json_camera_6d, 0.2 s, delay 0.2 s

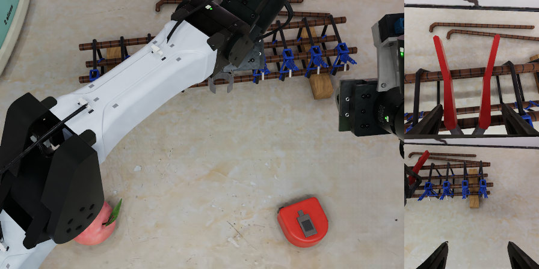R 234 -57 638, -6 -28 96, 100 -9 3, 76. L 34 -144 760, -2 -17 98, 100 -4 2, 76. Camera 710, -1 -47 -88
{"right": {"position": [0.234, -0.057, 0.638], "rotation": [-0.079, -0.954, -0.288, 0.995, -0.092, 0.031], "gripper": 0.076}, "left": {"position": [0.034, -0.144, 0.760], "rotation": [-0.036, -0.984, -0.172, 0.999, -0.039, 0.016], "gripper": 0.076}}

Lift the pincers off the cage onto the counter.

{"right": {"position": [0.234, -0.057, 0.638], "rotation": [-0.079, -0.954, -0.289, 0.995, -0.091, 0.031], "gripper": 0.076}, "left": {"position": [0.030, -0.144, 0.769], "rotation": [-0.048, -0.984, -0.174, 0.998, -0.053, 0.022], "gripper": 0.076}}
